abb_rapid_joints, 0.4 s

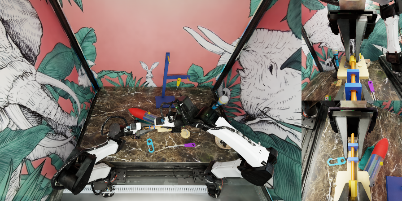R joints 48 78 87 -60 -20 -48, 194 -9 295, 14 66 -73, 95 11 28, 11. L joints -24 73 20 73 60 0, 197 51 265, 5 -98 17, -95 -10 -28, 20. Camera -106 52 886, 62 0 -78, 0 -100 0
T_ROB_R: MoveAbsJ [48.3,78.5,87.2,-59.8,-20.2,-47.8], vmax, fine, tool0;
T_ROB_R: g_MoveTo 11.2;
T_ROB_L: MoveAbsJ [-23.7,72.5,19.8,72.6,59.8,-0.2], vmax, fine, tool0;
T_ROB_L: g_MoveTo 19.8;

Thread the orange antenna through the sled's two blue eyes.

T_ROB_R: MoveAbsJ [50.1,80.0,88.7,-58.7,-18.7,-45.9], vmax, fine, tool0;
T_ROB_R: g_MoveTo 0.0;
T_ROB_L: MoveAbsJ [-23.7,72.5,19.8,72.5,59.7,-0.2], vmax, fine, tool0;
T_ROB_L: g_MoveTo 0.0;
